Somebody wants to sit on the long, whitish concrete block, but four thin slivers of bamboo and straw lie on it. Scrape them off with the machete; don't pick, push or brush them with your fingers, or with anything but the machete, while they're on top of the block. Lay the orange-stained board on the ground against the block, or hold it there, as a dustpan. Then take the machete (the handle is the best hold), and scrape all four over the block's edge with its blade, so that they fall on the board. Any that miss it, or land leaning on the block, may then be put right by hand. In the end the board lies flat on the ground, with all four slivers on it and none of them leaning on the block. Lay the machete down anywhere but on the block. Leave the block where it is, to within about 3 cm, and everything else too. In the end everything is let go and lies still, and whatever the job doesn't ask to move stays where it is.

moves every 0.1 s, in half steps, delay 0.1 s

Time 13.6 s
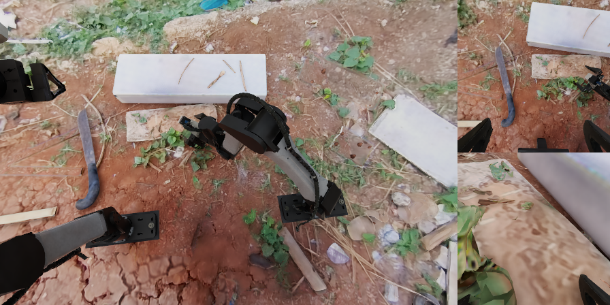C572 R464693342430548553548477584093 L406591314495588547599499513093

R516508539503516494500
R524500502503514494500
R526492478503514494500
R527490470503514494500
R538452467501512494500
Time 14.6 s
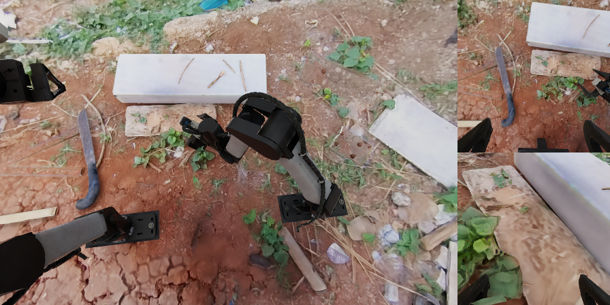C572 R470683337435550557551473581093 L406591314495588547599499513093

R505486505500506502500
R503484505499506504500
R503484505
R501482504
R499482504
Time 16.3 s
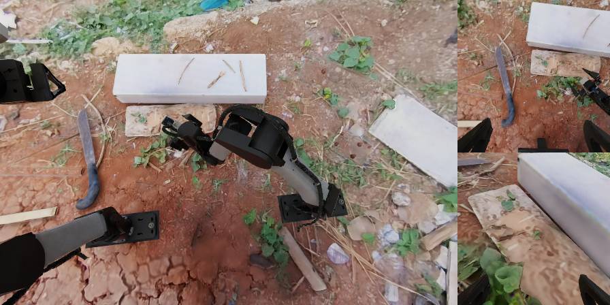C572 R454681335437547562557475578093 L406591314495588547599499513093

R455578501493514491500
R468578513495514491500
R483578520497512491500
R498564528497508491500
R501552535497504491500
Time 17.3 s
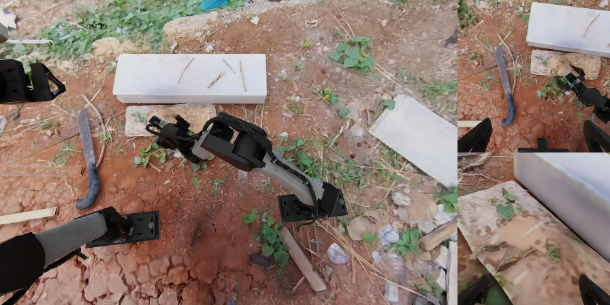C572 R442690342443548567564475573093 L406591314495588547599499513093

R505540517497498491500
R506542515497496491500
R505542517497496491500
R505542521497496491500
R505540521497498491500
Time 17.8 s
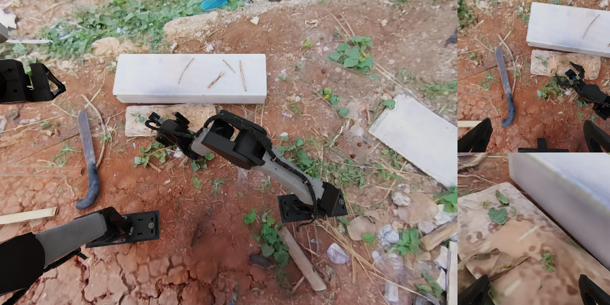C572 R442690344443548566564476573093 L406591314495588547599499513093

R506540513497496491500
R507540507497496491500
R508542503497496491500
R508540503499496492500
R508540503499498494500
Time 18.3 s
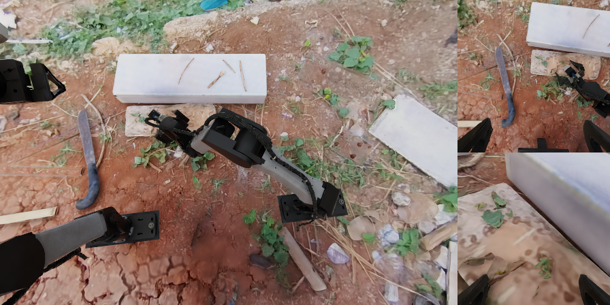C572 R441690346443549566564476573093 L406591314495588547599499513093

R508540503499498494500
R508536503499498494500
R512536500497498491500
R516534499495500491500
R517536497496500489500
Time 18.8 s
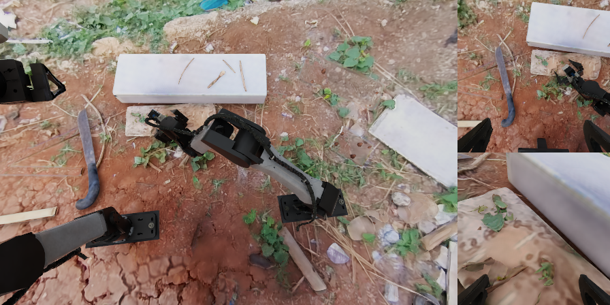C572 R440690347441547566563476574093 L406591314495588547599499513093

R517534497496500489500
R517534497496500489500
R517532497496500489500
R517532497496502489500
R517532497496502489500
R517532497496502489500
R519532495496502489500
R519532495496502489500
R519518481496500489500
R522504465496498489500
R523502445496492489500
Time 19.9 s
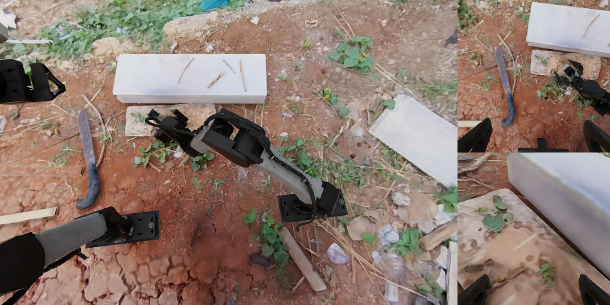C572 R440690347440546566563476574093 L406591314495588547599499513093

R521498428496486487500
R515506433498482488500
R502514436498478489500
R496522451497480491500
R494532459495482491500
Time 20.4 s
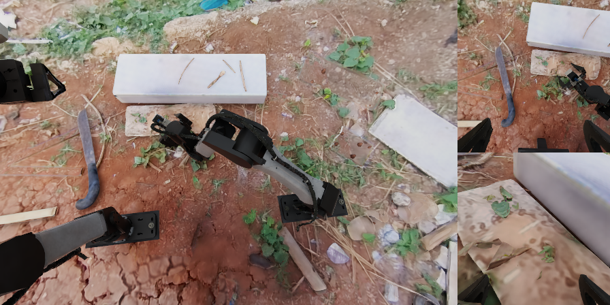C572 R445693341439549563558474577093 L406591314495588547599499513093

R489516470498488498500
R491516470496490497500
R491516482497490495500
R491516494495490495500
R489516506495492495500
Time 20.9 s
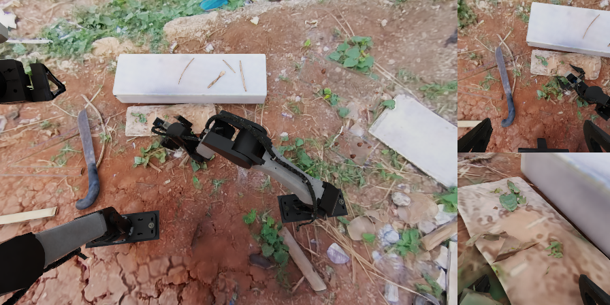C572 R443693341437547561556474578093 L406591314495588547599499513093

R490518511495492493500
R495516519495496493500
R499516522495498493500
R500516528497500493500
R503516535497502491500
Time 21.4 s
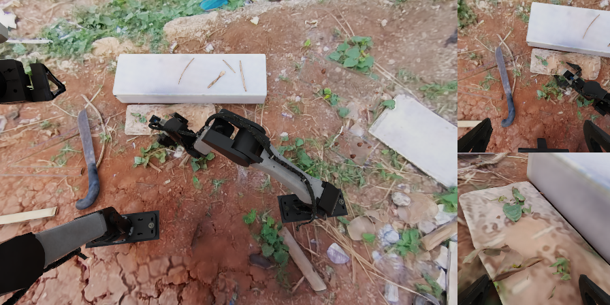C572 R439693343433547557553476581093 L406591314495588547599499513093

R510516528497504491500
R517514523499506492500
R523514522499508492500
R523514522501508492500
R525506498501510492500
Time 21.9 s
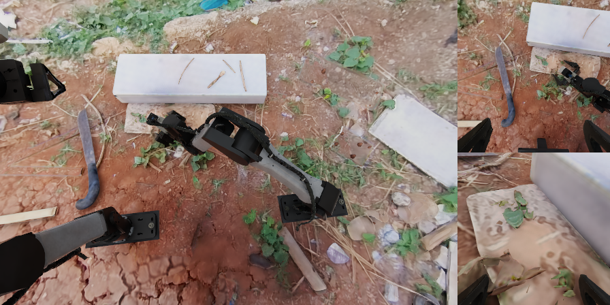C572 R437693345431548554550477583093 L406591314495588547599499513093

R528500476501510492500
R540478462501510492500
R546454453501508492500
R548428455500506490500
R539402460
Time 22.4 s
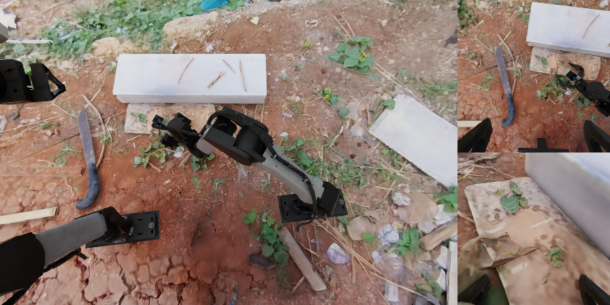C572 R446693341437552557553475581093 L406591314495588547599499513093

R515404472
R490406488506500511500
R470410497509500518500
R468416499509500520500
R468414499511500520500
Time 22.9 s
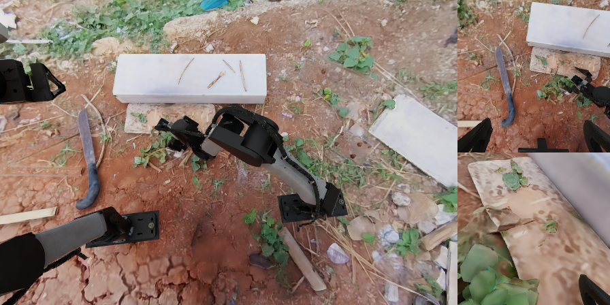C572 R452692337441559556551474582093 L406591314495588547599499513093

R466412499511500520500
R465414501511500520500
R469424505509500520500
R481448507506500515500
R495478507503502507500
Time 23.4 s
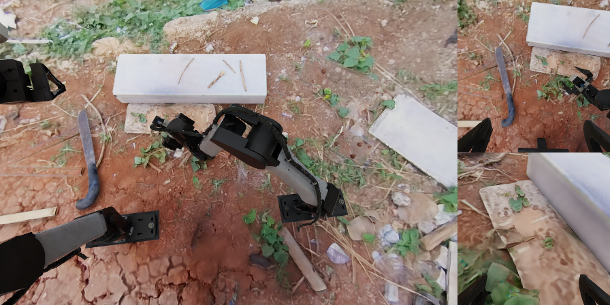C572 R448682337437552557552473581093 L406591314495588547599499513093

R504502503
R506512501
R506512499
R504510499
R504510499
R504508501
R502508500
R502508500
